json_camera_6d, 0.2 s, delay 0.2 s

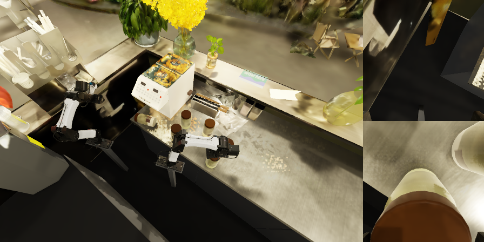R 232 231 1102, 1 36 93, 100 -6 1, 93. L -648 -168 1242, 9 -3 100, 99 13 -9, 93. Camera 1226, 0 -54 -84
{"right": {"position": [0.232, 0.231, 1.102], "rotation": [-0.055, -0.930, 0.365, 0.998, -0.055, 0.009], "gripper": 0.093}, "left": {"position": [-0.648, -0.168, 1.242], "rotation": [0.123, -0.991, -0.042, 0.988, 0.127, -0.089], "gripper": 0.093}}

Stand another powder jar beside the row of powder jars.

{"right": {"position": [0.229, 0.235, 1.118], "rotation": [-0.054, -0.931, 0.362, 0.998, -0.035, 0.058], "gripper": 0.062}, "left": {"position": [-0.648, -0.168, 1.241], "rotation": [0.122, -0.992, -0.043, 0.988, 0.125, -0.088], "gripper": 0.095}}
